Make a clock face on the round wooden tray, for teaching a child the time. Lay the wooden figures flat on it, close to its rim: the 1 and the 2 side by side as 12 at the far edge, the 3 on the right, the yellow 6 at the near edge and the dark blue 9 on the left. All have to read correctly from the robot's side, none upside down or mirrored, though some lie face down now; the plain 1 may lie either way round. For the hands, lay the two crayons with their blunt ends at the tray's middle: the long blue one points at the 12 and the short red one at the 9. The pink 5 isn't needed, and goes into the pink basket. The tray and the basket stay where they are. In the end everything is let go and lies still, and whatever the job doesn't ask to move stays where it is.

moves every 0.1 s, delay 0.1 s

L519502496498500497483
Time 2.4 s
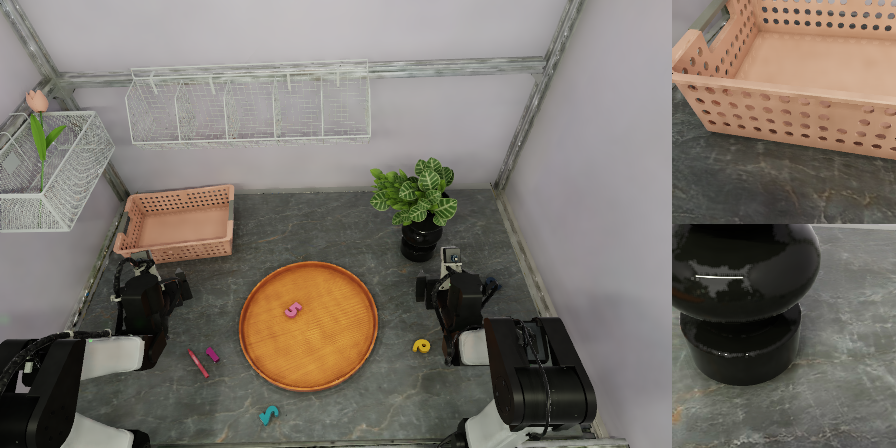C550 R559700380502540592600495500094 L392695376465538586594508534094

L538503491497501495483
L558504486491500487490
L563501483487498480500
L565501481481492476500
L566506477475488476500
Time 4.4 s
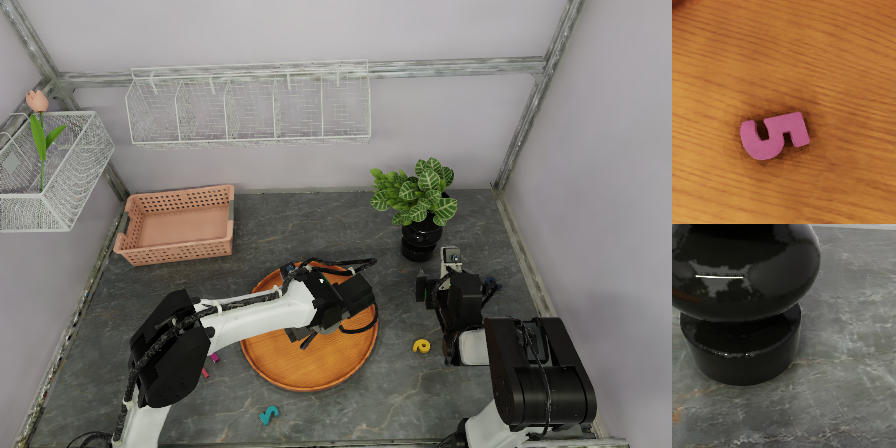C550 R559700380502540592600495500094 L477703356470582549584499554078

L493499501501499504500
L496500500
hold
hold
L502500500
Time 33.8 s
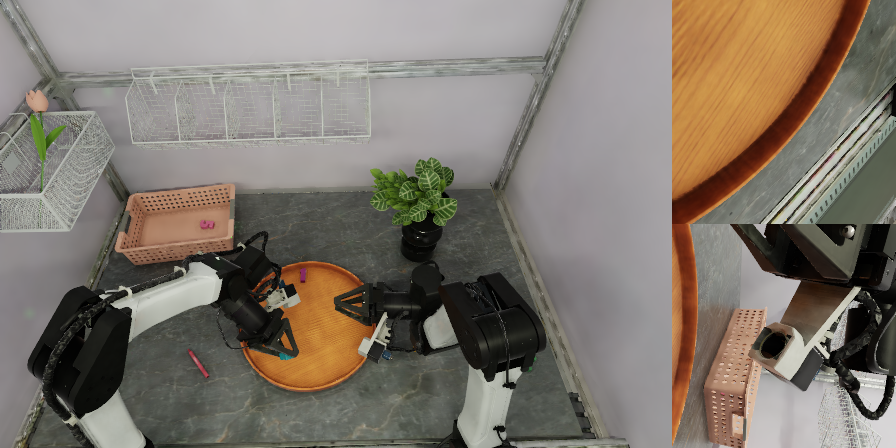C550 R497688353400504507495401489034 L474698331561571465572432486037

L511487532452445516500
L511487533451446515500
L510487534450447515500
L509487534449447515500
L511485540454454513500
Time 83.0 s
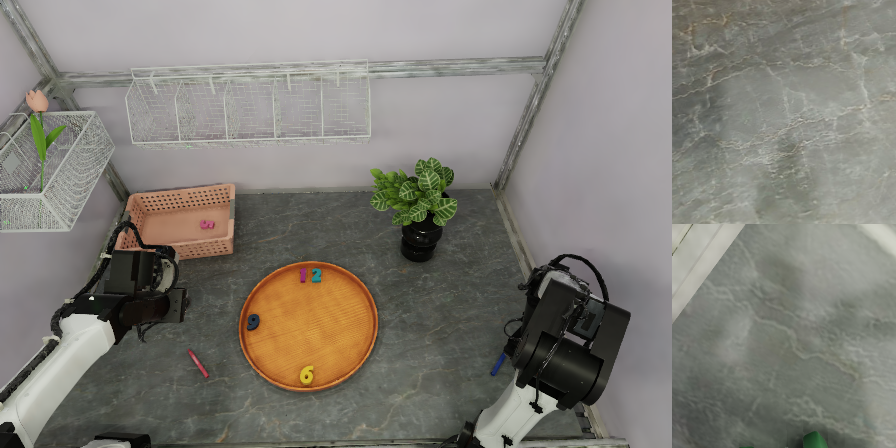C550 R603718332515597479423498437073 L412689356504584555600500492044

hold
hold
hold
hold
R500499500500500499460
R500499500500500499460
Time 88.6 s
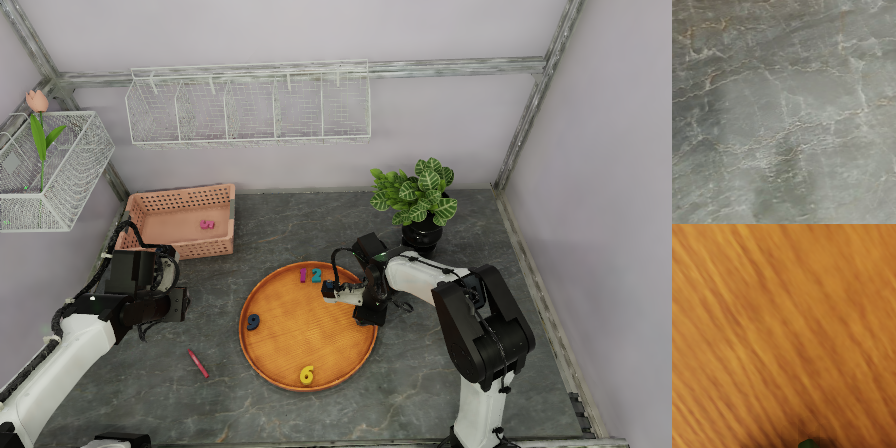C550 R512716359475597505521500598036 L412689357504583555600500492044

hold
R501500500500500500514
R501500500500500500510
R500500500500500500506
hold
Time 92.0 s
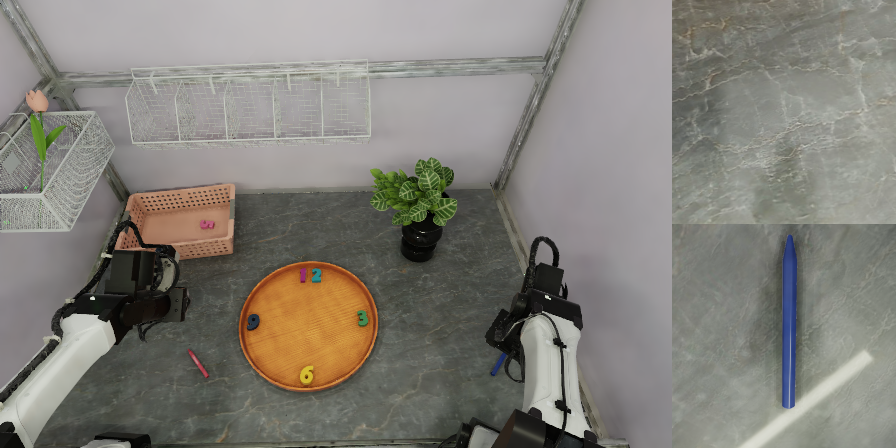C550 R584696330514597518577501436047 L412689357504583555600500492044

R503498498
R503498499
hold
hold
hold
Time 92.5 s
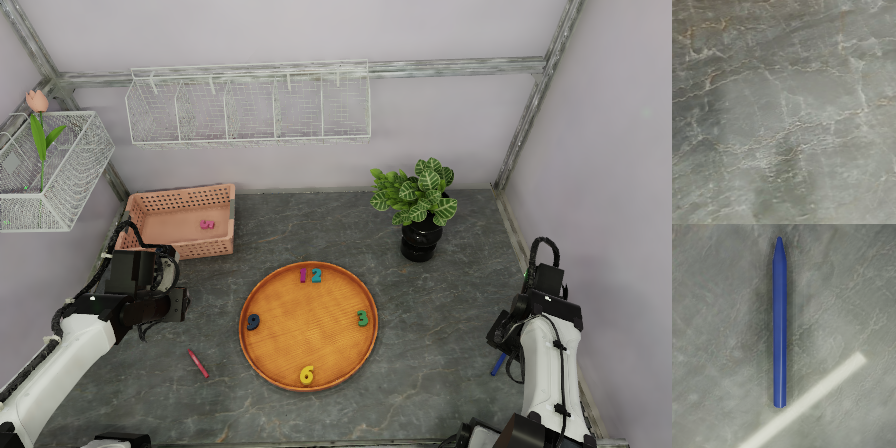C550 R585696329516597518576499435047 L412689357504583555600500492044

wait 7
R505513507
R509528512
R512539516501499500500
R512545516
R511539516503498499500
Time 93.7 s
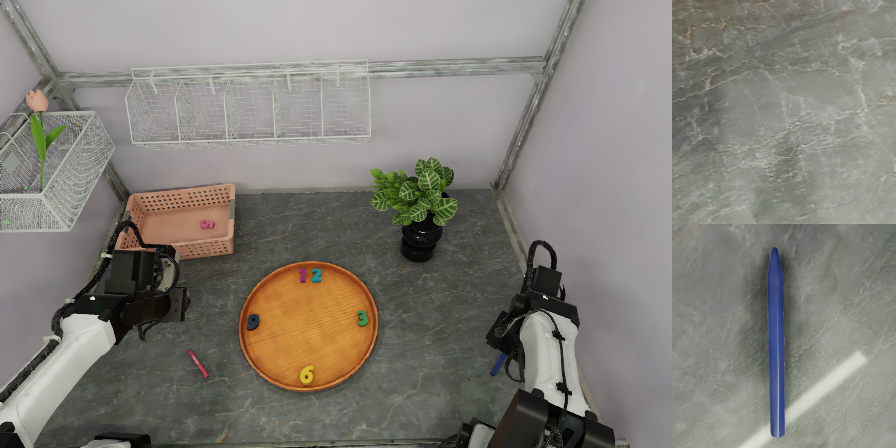C550 R587703331515598515576498435047 L412689357504583555600500492044

R511534518504498499500
R509528515504498499500
R507525513504498499500
R504522509503498500500
R502521507
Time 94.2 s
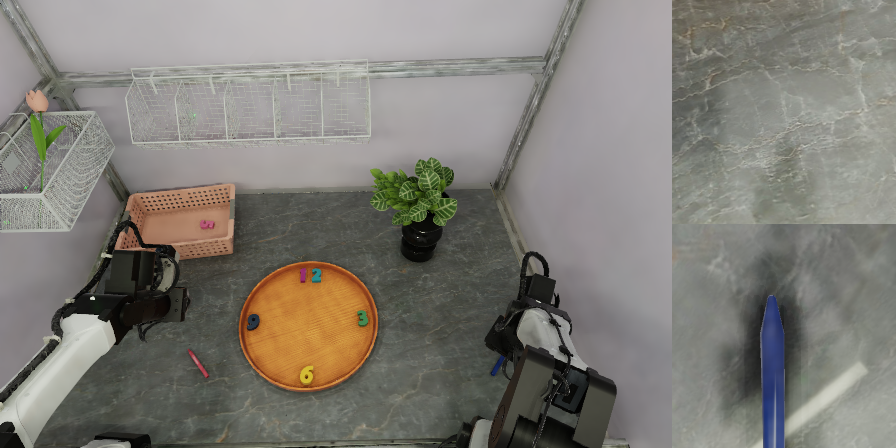C550 R590714336516597516576498435047 L412689357504583555600500492044

R500516504
R499511502
R498508500
R497507499
R496508498
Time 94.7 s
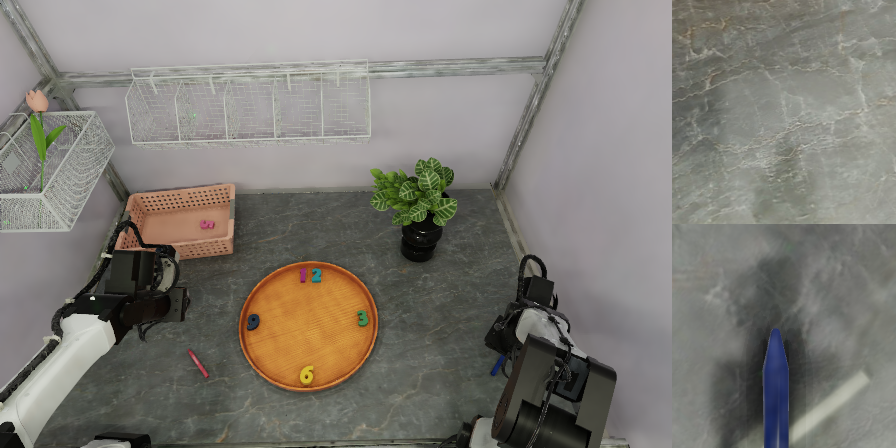C550 R592717338517597518576498435047 L412689357504583555600500492044

R496508497
R496507497
R497504498
R499502500
hold
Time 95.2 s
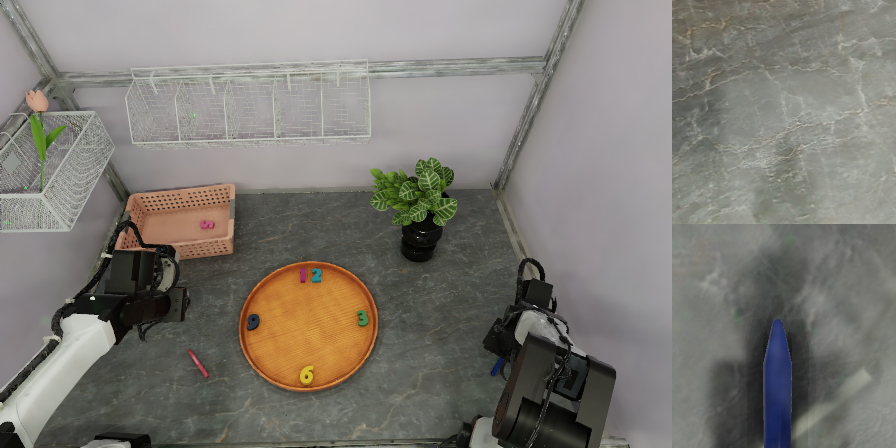C550 R591718337516597518577499436047 L412689357504583555600500492044

hold
hold
hold
hold
R500500499500500500460
R500500499500500500460
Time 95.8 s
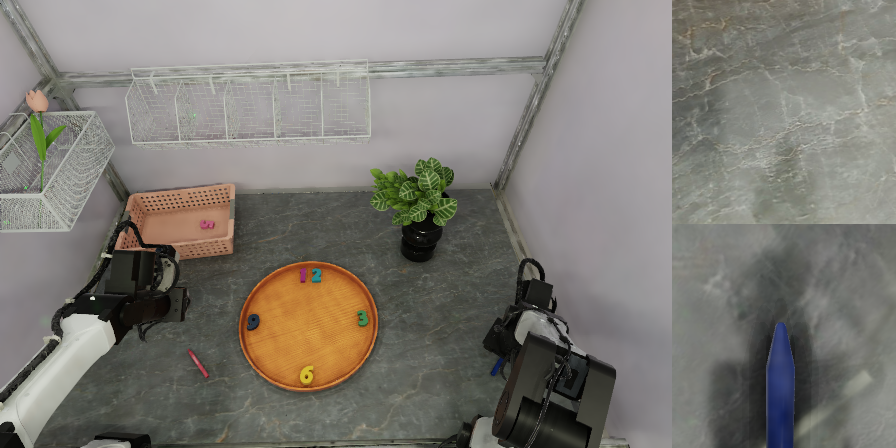C550 R591719337516597518577500436036 L412689357504583555600500492044

R500500499500500500479
hold
hold
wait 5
R499483500500500500495
R499467500500500500495
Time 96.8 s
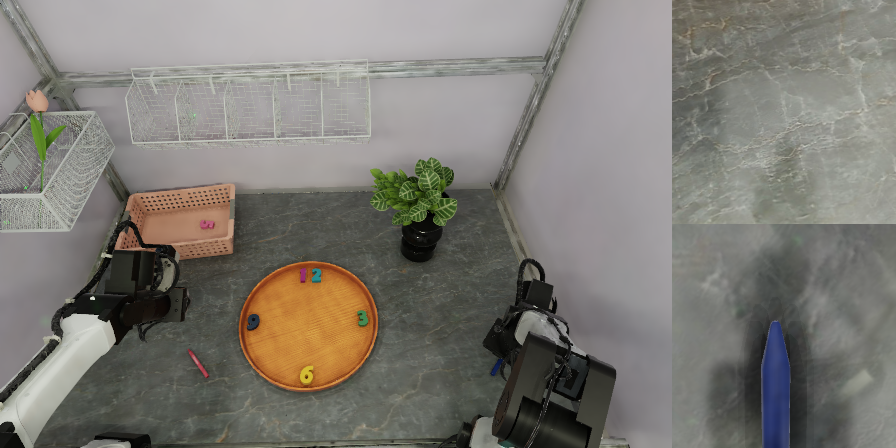C550 R591719337515597518577500436007 L412689357504583555600500492044

R486450504500499500495
R474438511501498499507
R450449513499494500500
R435464509496492501500
R428479507494491501500
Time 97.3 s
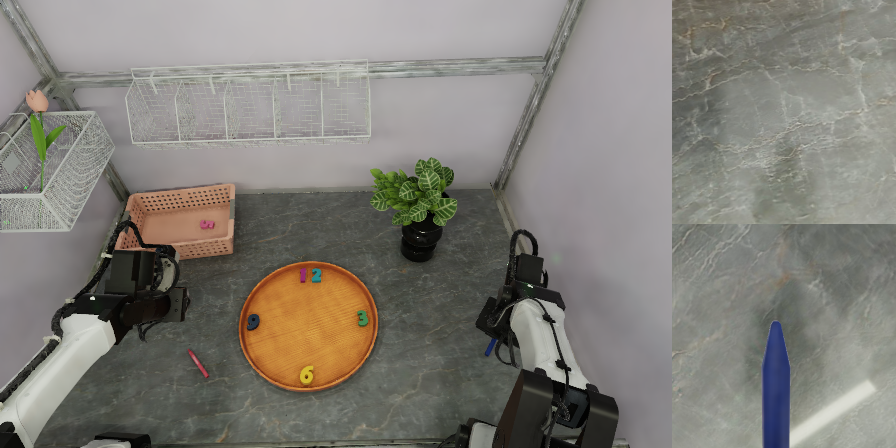C550 R580701343514596524583502444007 L412689357504583555600500492044

R429484508495492501500
R431486513497492499500
R432488516498492498500
R432489519499492498500
R432489521500492498500
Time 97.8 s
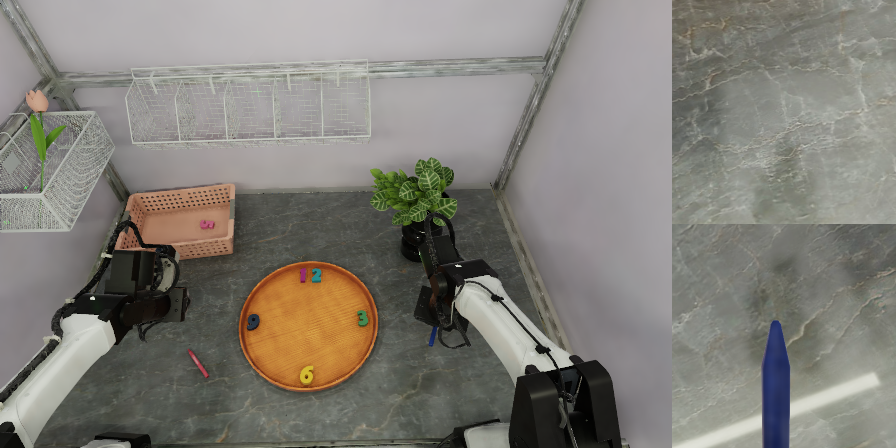C550 R548697347507598520594501465007 L412689357504583555600500492044

R431489522501491498500
R430489522502490498500
R429491522502489498500
R429492522502488497500
R431494522502488497500
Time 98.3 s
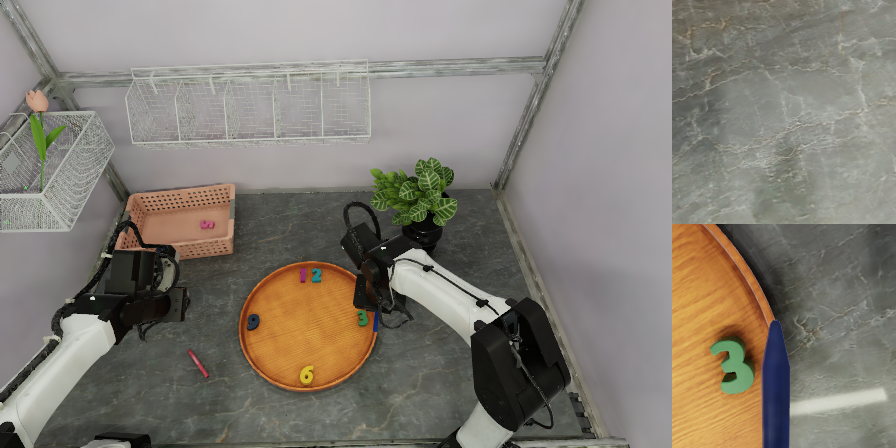C550 R517695356502598521599501486007 L412689357504583555600500492044

R433497520502488497500
R439500518502491497500
R444503516502493497500
R453506514501496497500
R459509512501499496500
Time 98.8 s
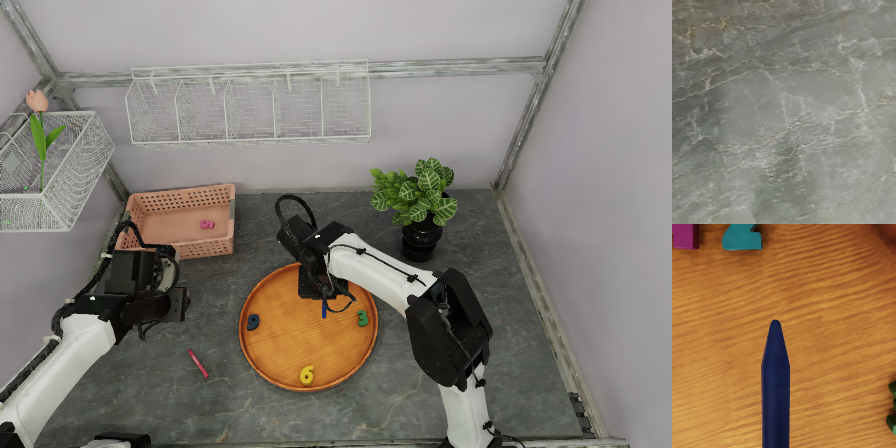C550 R489695364497597523600502503007 L412689357504583555600500492044

R476506507501501496500
R490503503501502496500
R501500500501502496500
R502497502501503497500
R501497503502502498500
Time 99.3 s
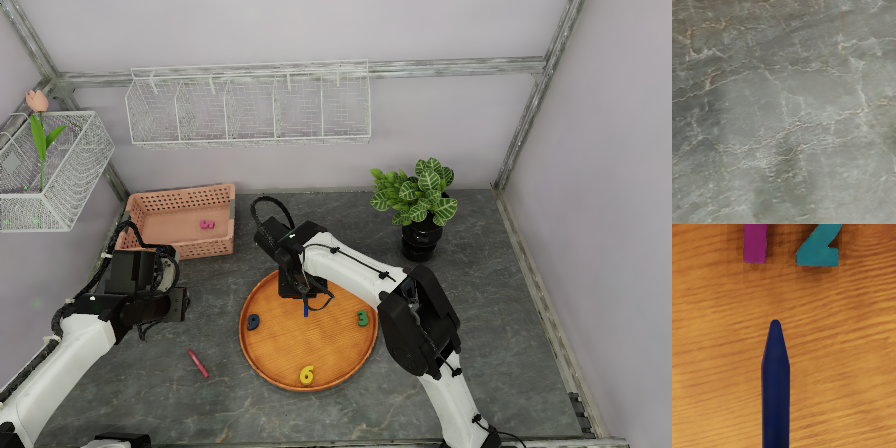C550 R480698365498597522600501505007 L412689357504583555600500492044

R500497503502502498500
R500499502
hold
R500502499
R500502498
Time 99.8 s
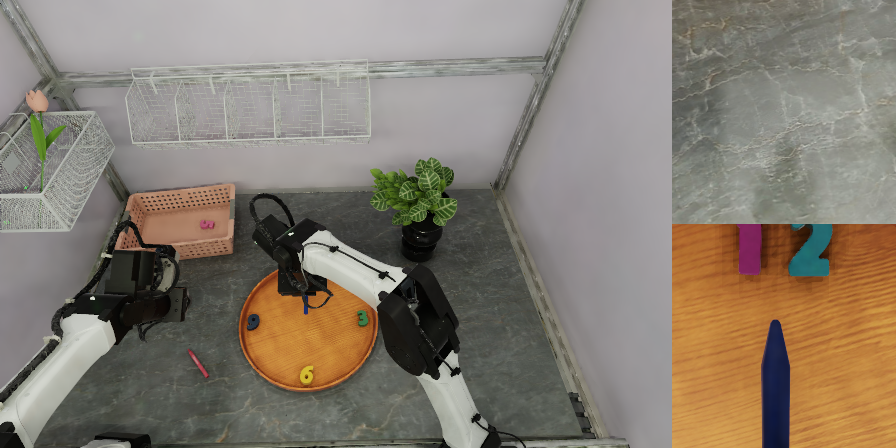C550 R481697366500597524600499503007 L412689357504583555600500492044

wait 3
R500512503
R499523507499499500500
R499533509499498500500
R500539511499497500500
R499536511500497501500
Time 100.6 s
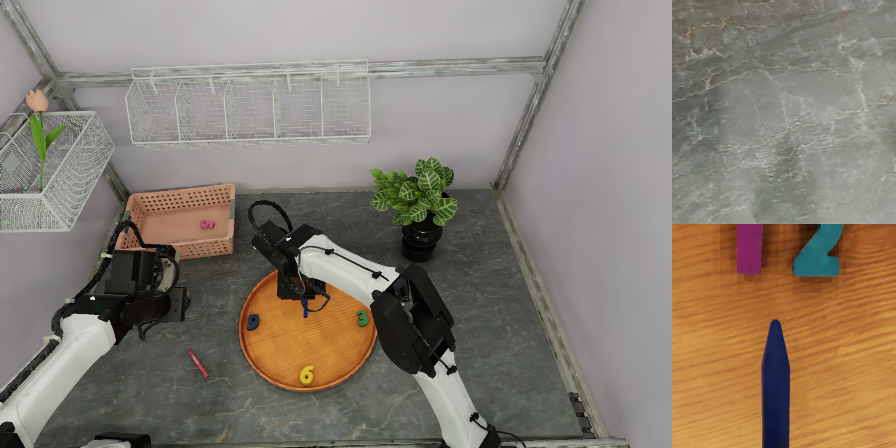C550 R480703366502597523600497503007 L412689357504583555600500492044

R498529513501498502500
R497523511502498503500
R497520508502498503500
R498517506501499503500
R498516505
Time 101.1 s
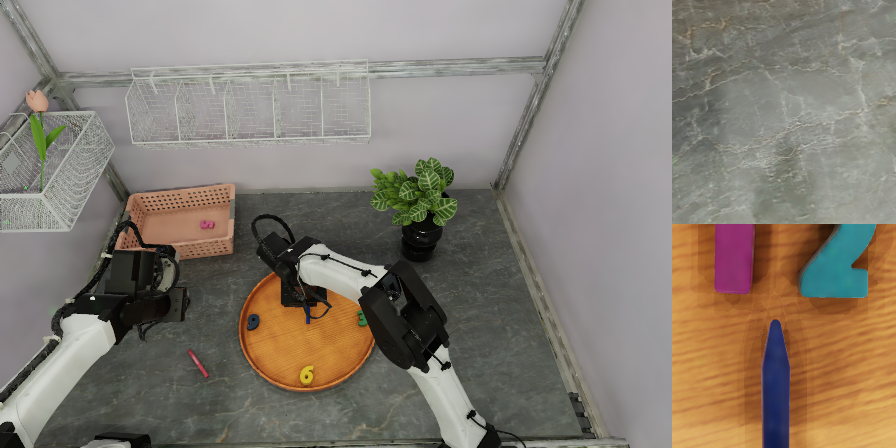C550 R480713368502597523600497505007 L412689357504583555600500492044

R499512505
R500508504
R500505503
R501504503
R501504502
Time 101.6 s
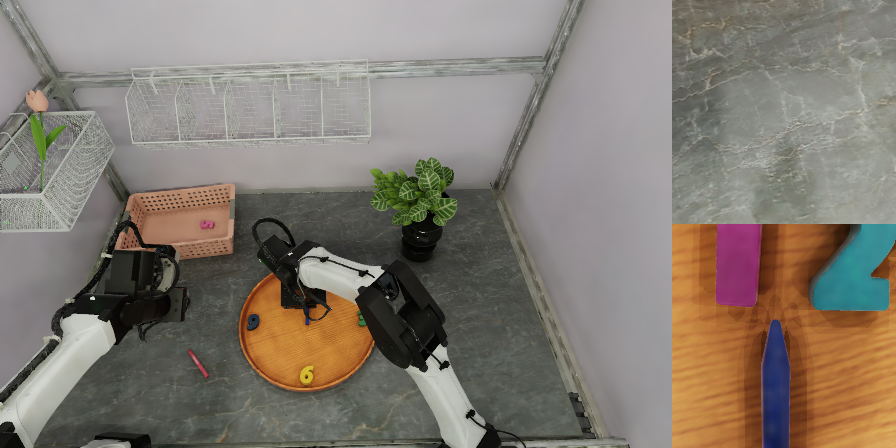C550 R479716369501597524600498505007 L412689357504583555600500492044

R501504502
R501504501
R500503500
R499502499
R499502499
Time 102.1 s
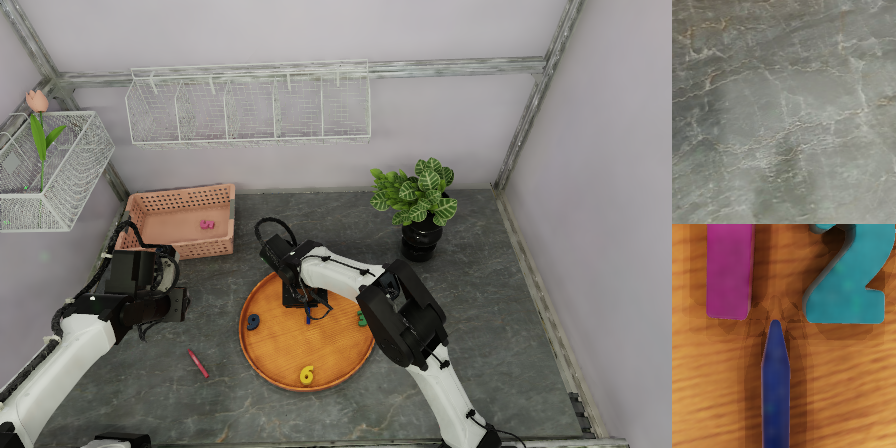C550 R480717370500597524600499505007 L412689357504583555600500492044

hold
hold
hold
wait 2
R500500500500500499524
R500500500500500499524
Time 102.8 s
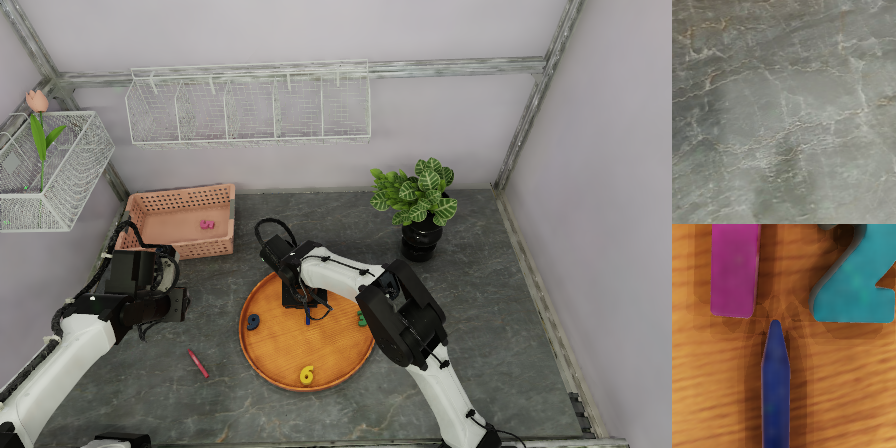C550 R480717370499597524600499505012 L412689357504583555600500492044

R500499500500500499515
R500498500
R500498500
R500498500
R501483501 L486499490500497500500
R501467501 L471497481500494500500
R490453492502498501500 L454495467500483500500
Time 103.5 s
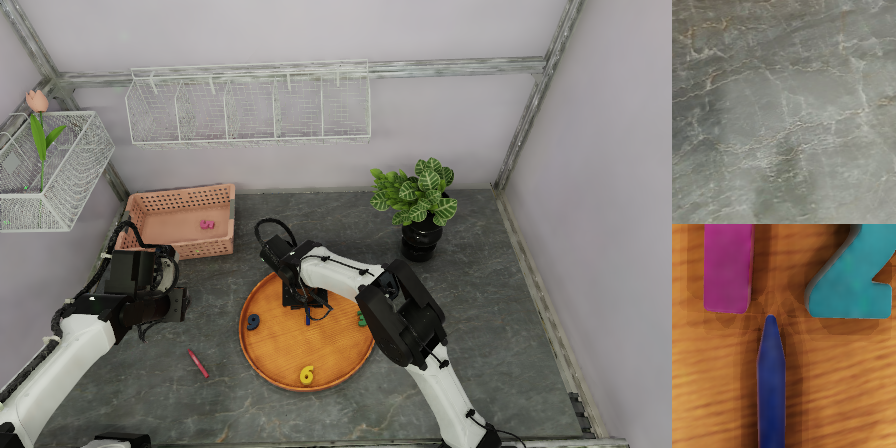C550 R480716370500597523600498505031 L411689356503583555600500494044

R481445482503496501500 L445494457499476500500
R465453463507488502500 L443496451498470500500
R450459448512480503500 L440499449497466499500
R442468441516475505500 L441502449496465498500
R439477443519473507500 L443503450496465498500
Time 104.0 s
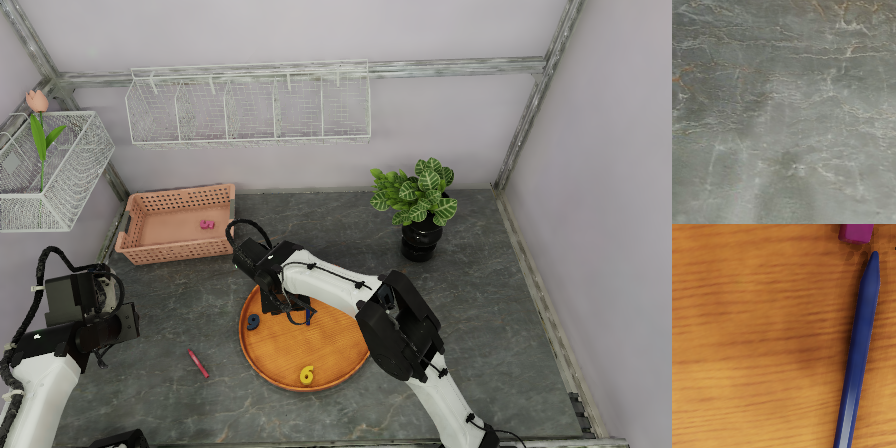C550 R468705358497596527598498520031 L387684341482581556595500530044

R439482450520473510500 L451503455496474498500
R437483456521473512500 L458503460496483498500
R435479459520474515500 L477503474497493498500
R433475459520475516500 L494501489
R438475463516482515500 L505500501500505499500
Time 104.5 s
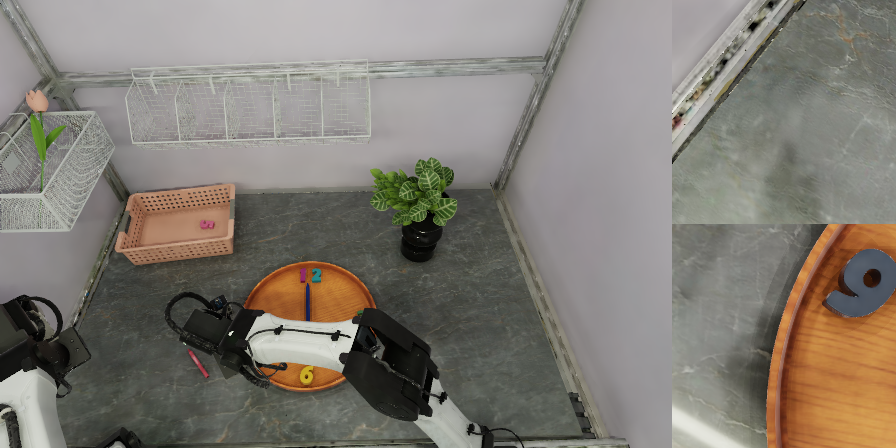C550 R446706333479590538583496556031 L367684325465583543579501561044

R444478466512488513500 L505499502500504499500
R462483482508495509500 L504499501
R476488496506499507500 L503499501
R490491505504501505500 L503498501
R493491507503502504500 L501498501
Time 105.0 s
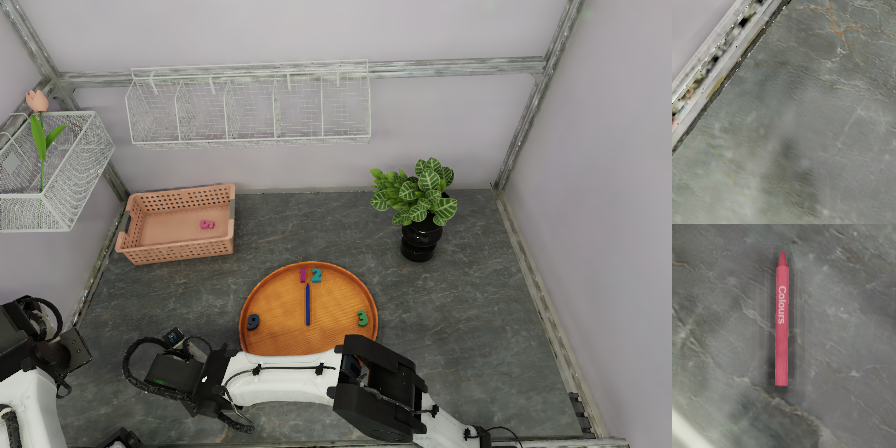C550 R431702320464584541573498568031 L368685325467583544581501559044

R493491506503501504500 L500498501
R493491506503501504500 L500498501
R494492505502501504500 L499497501
R495493504502501503500 L499498500
R496494502 L499498500
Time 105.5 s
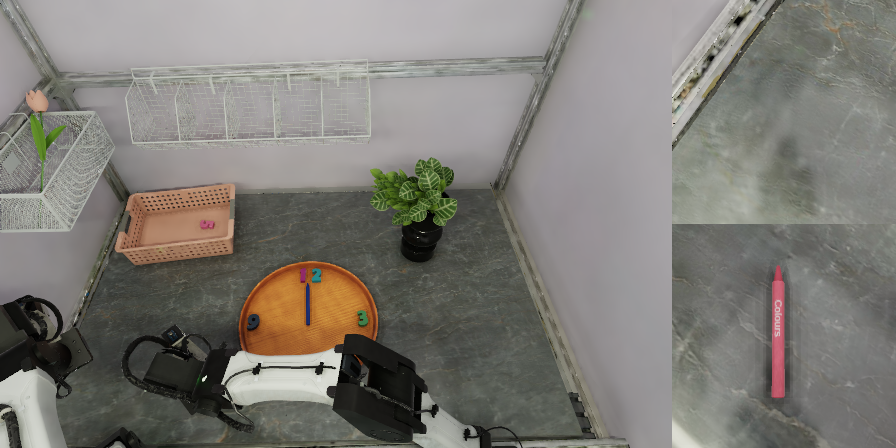C550 R430701322463582544574498567031 L369684325468584545582500558044

R497496500
hold
hold
hold
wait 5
R493512508499499500512
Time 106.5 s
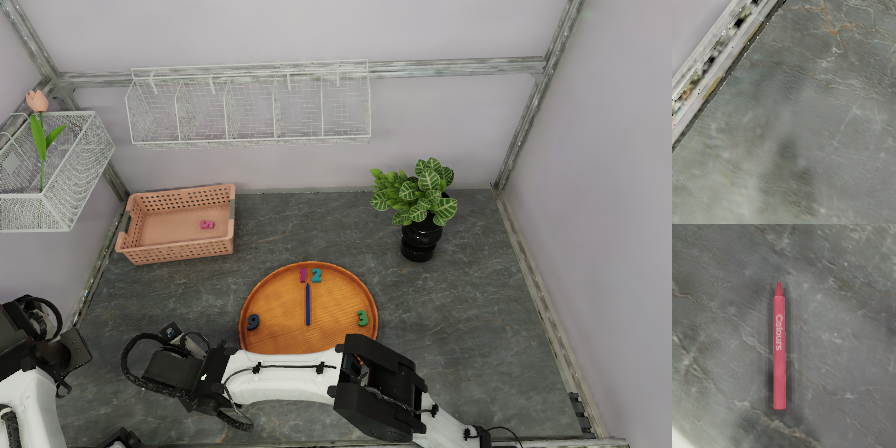C550 R429700322462581545575498567031 L369684326468583545582500558044

R486523516499499500512
R480531521499498500507
R479535522
R480529517499497501500
R479522512499496502500
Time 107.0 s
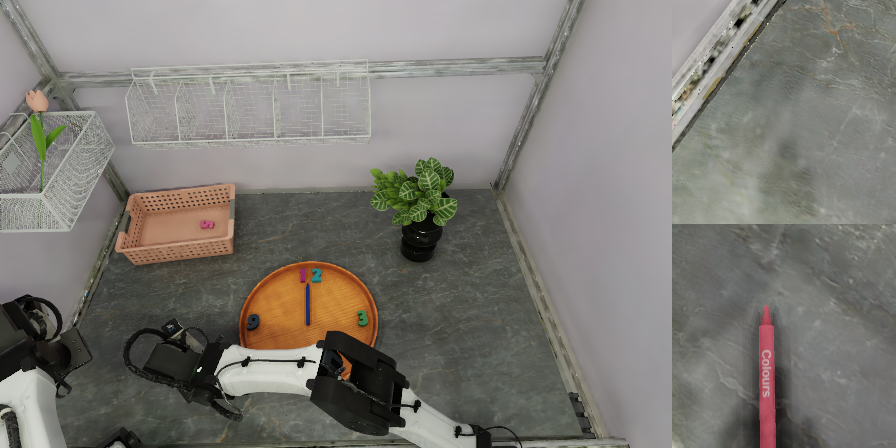C550 R425710330464581546575496565043 L369684326468583545582500558044

R482516509499496503500
R483513507499497503500
R487513504498497502500
R488512503498497501500
R492509502498497501500
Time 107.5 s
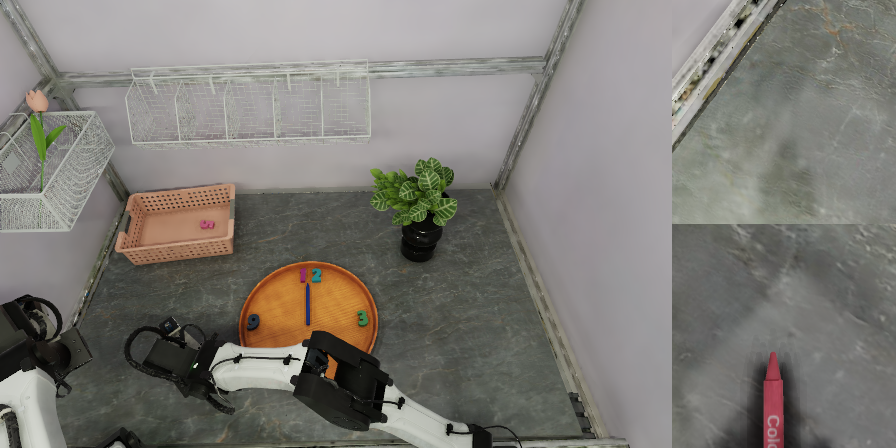C550 R419717334463581546575497566043 L369684326468583545582500558044

R495505500
R497503498
R497502497
R497503497
R497502497
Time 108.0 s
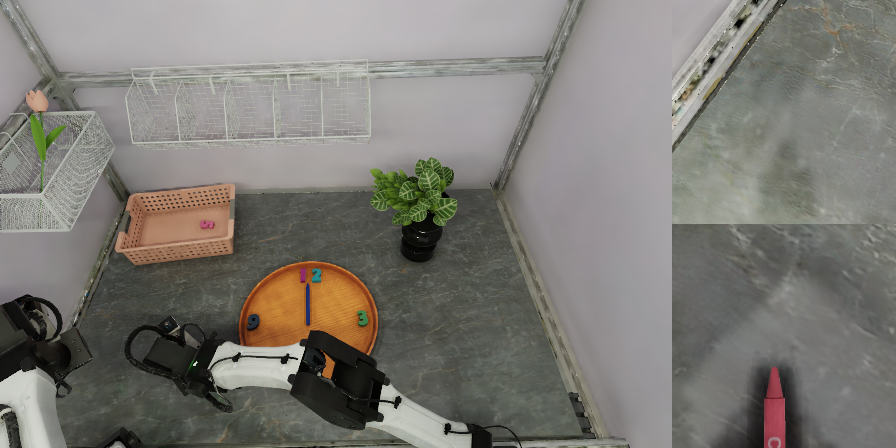C550 R418718335462581545574497567043 L369684326468583545582500558044

R498503498
R499503499
R500502499
R501502500
R501503500
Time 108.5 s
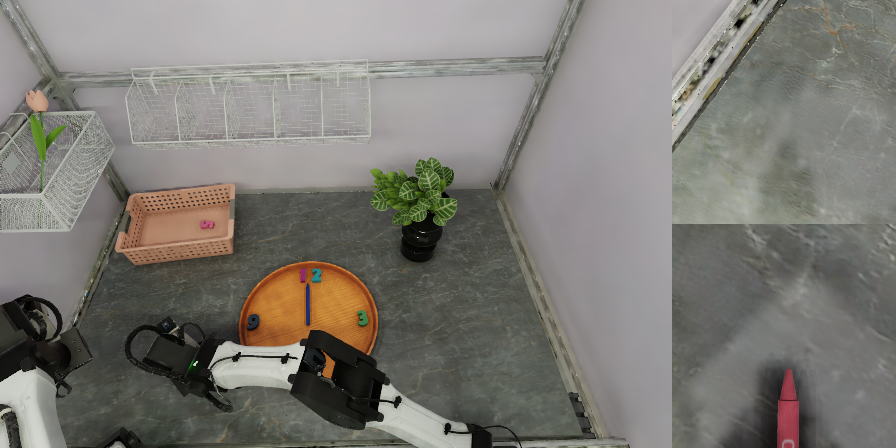C550 R417718334460581543573499568043 L369684326468583545582500558044

R501503500
R501502500
R501502500
R501502500
R501502500
R501501500
R501501500
R501501500500501499463
R501501500500501499463
R502502500500501499481
R503501500
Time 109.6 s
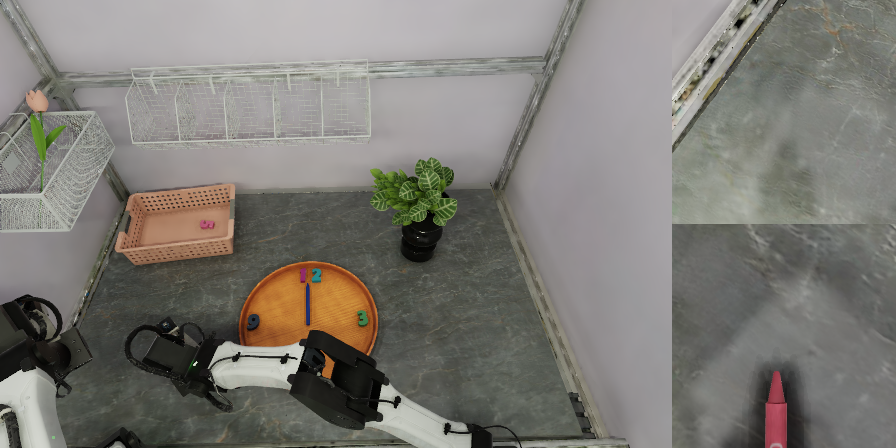C550 R417718334460581543573500568007 L369684326468583545582500558044

R503501500
R503501500
R503501500
R503501500
R503501500
R503501500
R502501500
R502501500
R502501499
R501501499
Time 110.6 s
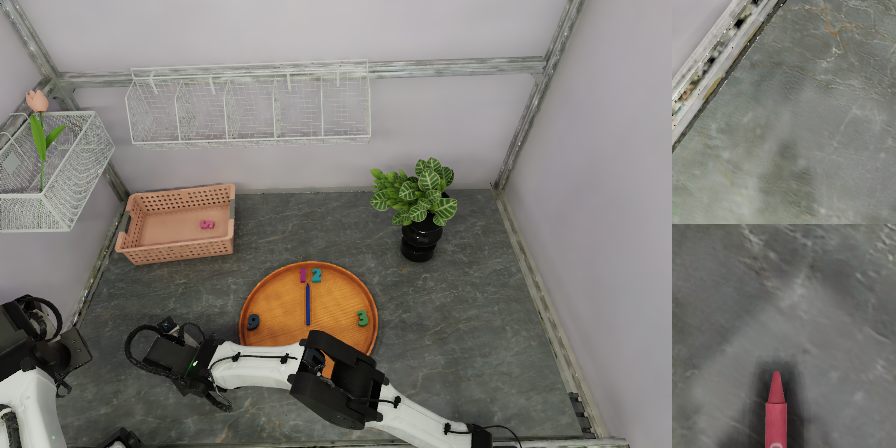C550 R417718334461581544573499568007 L369684326468583545582500558044

hold
R501484500500500500495
R501467500500500500495
R507445508499497498495
R510424516499494500507
R524423534497484498500
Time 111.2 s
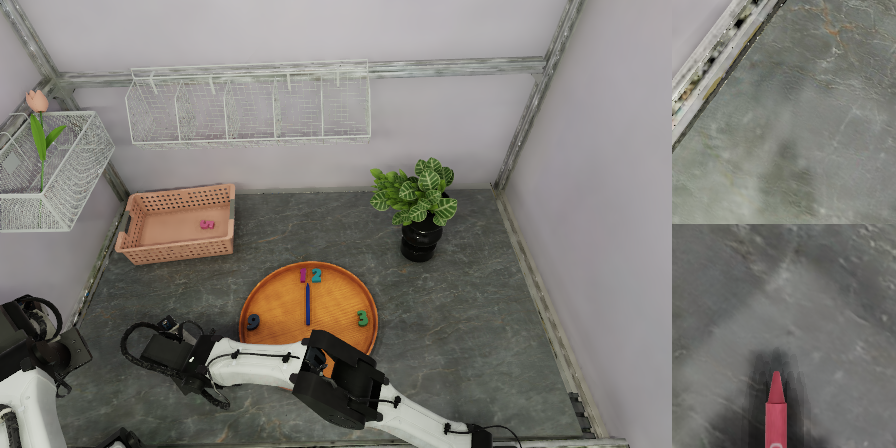C550 R420715335466584542573495568007 L369684326468583545582500558044

R540429548495475496500
R552444554494467497500
R554458553493461499500
R553472543494456504500
R550482534495453508500
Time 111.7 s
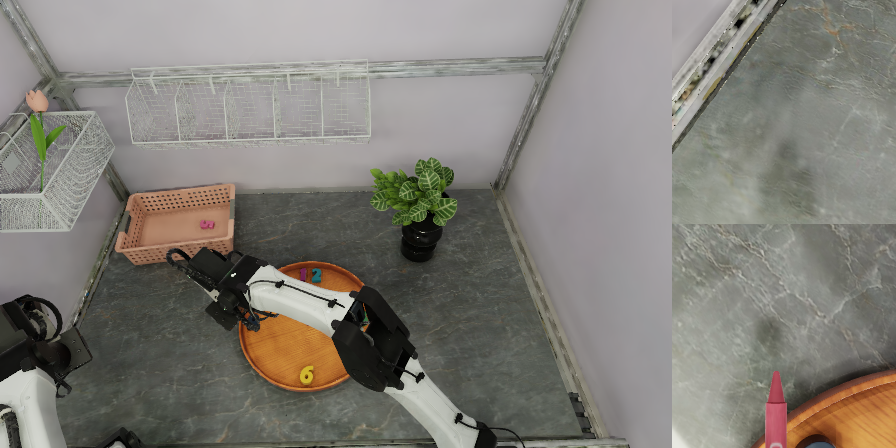C550 R441701360468591527556495583007 L369684326468583545582500558044

R546489525498453514500
R539488522501455520500
R527491518505460523500
R516491518509466526500
R501495512511474523500
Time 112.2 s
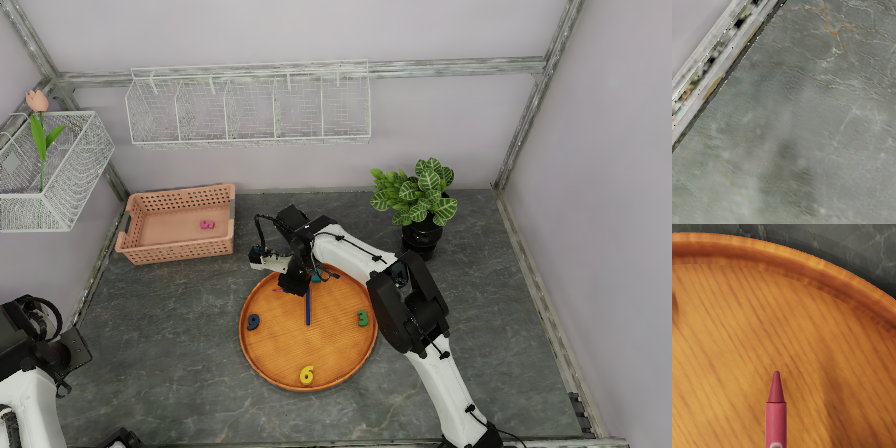C550 R468710374458591500520509598007 L369684326468583545582500558044

R491499507511480521500
R483497505510485517500
R480497504509489515500
R482497505507493513500
R485501503505494511500
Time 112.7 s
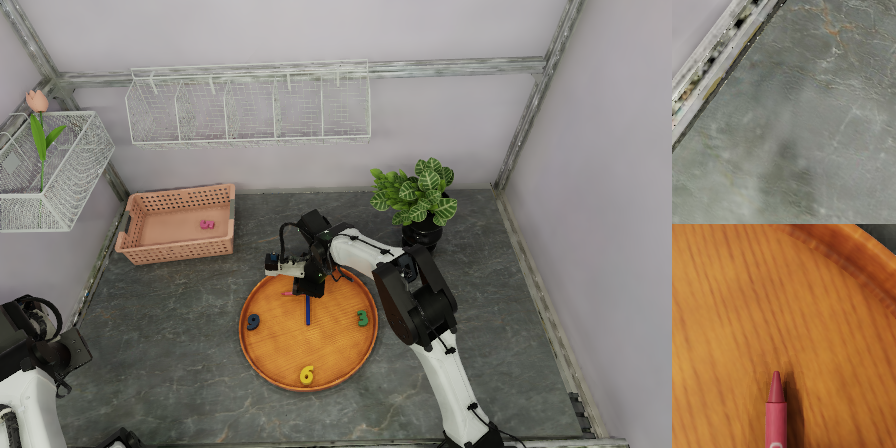C550 R471716376448585497503505600007 L369684326468583545582500558044

R489501502504496508500
R491501501503496506500
R493501500502497505500
R494501500502497504500
R494501500502497504500
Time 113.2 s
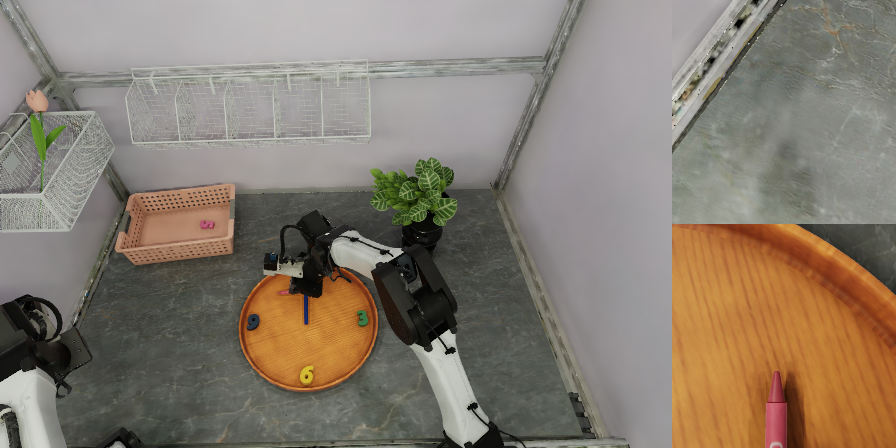C550 R469716376444583498501503600007 L369684326468583545582500558044

R494501500502497504500
R496501500501497504500
R497501499501498503500
R498502499
R499502498
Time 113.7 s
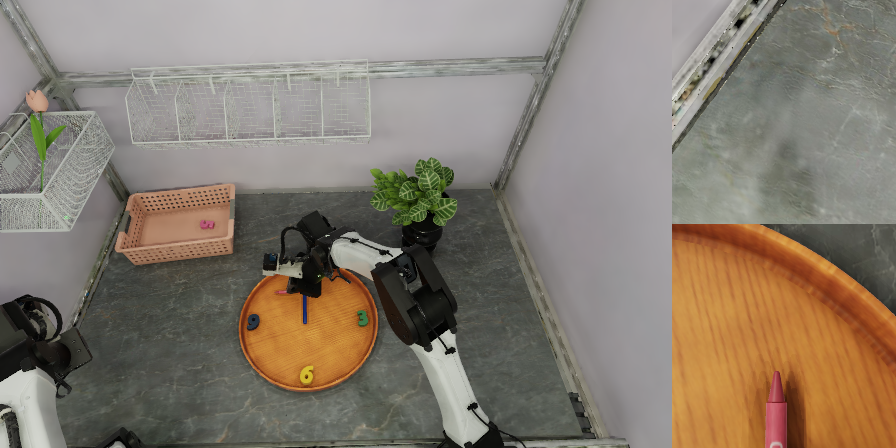C550 R468716377441580498499501600007 L369684326468583545582500558044

hold
R501502499
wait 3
R501490499
R501478499
R499462493
R497445487
R491449473
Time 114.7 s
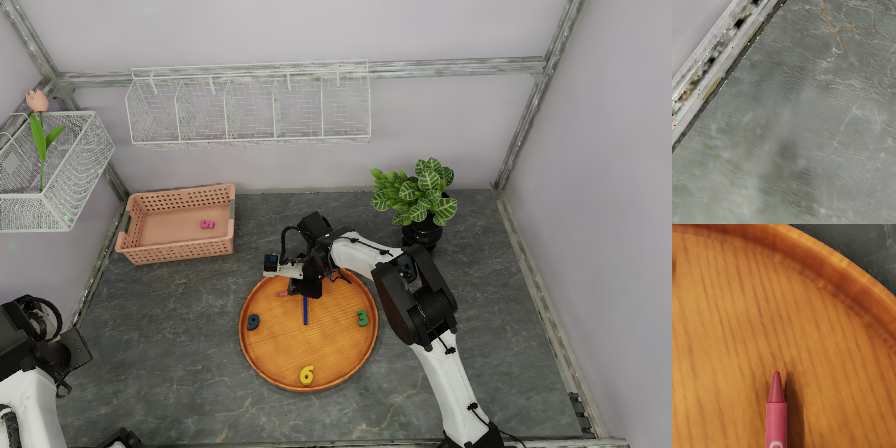C550 R469716375442581496498504600007 L369684326468583545582500558044

R485454461504500502500
R483469459505501504500
R483486467505502504500
R486495484506503505500
R487496495507504506500
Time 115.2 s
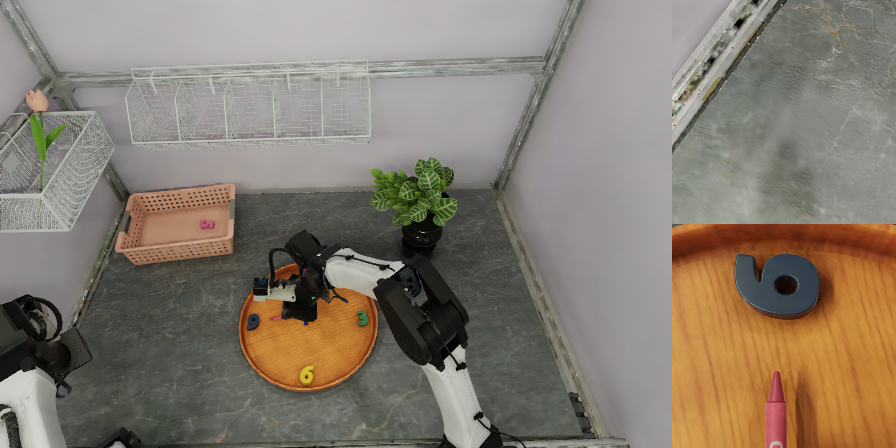C550 R467715357446583490495508600007 L369684326468583545582500558044

R487484505508504507500
R489483506507503505500
R491482506505502504500
R494482506504502503500
R494482506504502503500
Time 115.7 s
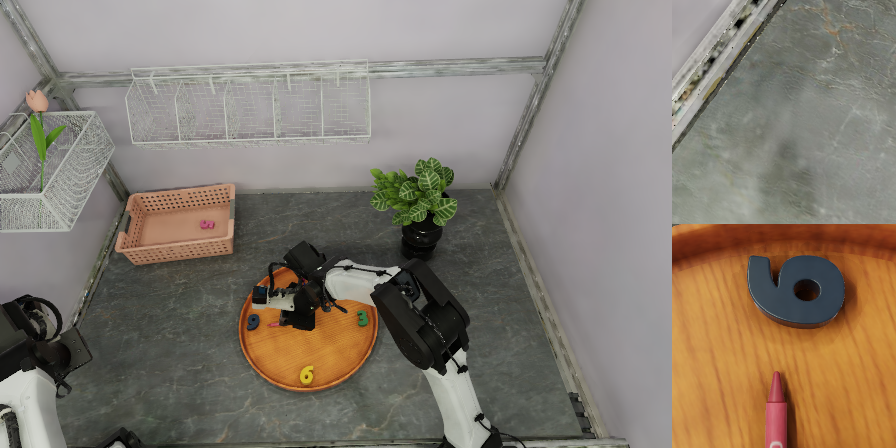C550 R465717356443582494497505600007 L369684326468583545582500558044

R494482505504502503500
R494482505504502503500
R495483504503501503500
R496484504503500503500
R497489503
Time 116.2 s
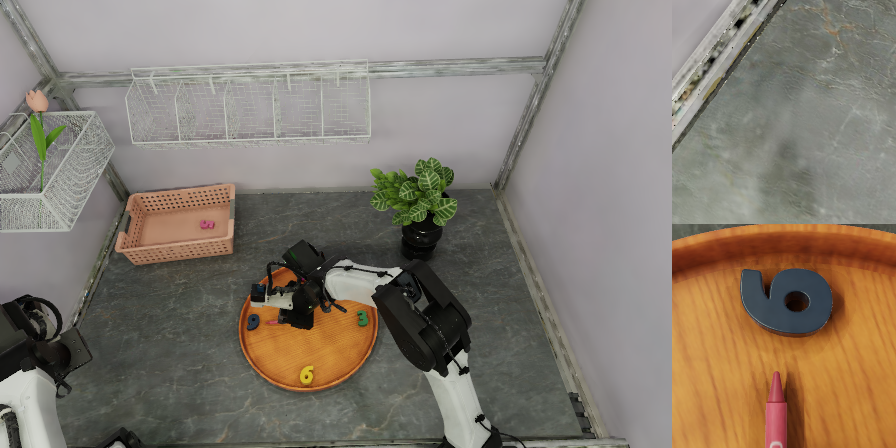C550 R464714356442582497499503600007 L369684326468583545582500558044

R498494502
R498497501
R498498501
R498498501
R499498501
R498498501
R498499501
R499499501
hold
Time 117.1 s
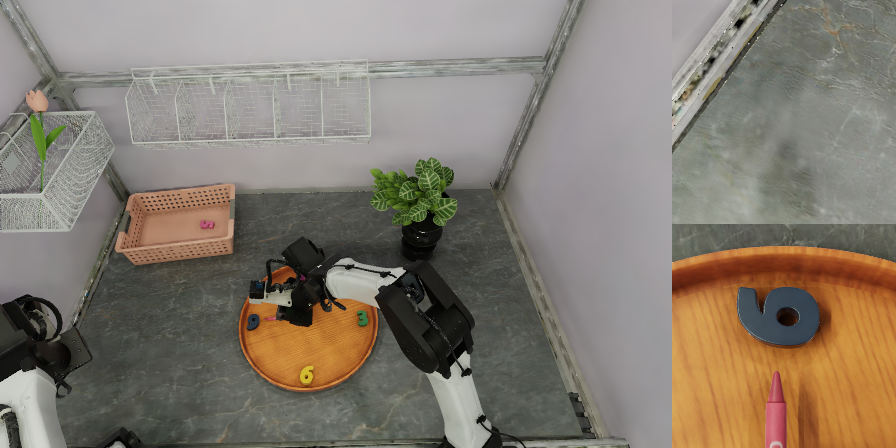C550 R463712357441581498499501600007 L369684326468583545582500558044

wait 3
R501506498
R502510498
R502513498
R503517497
R504518496
R504517495497500498500
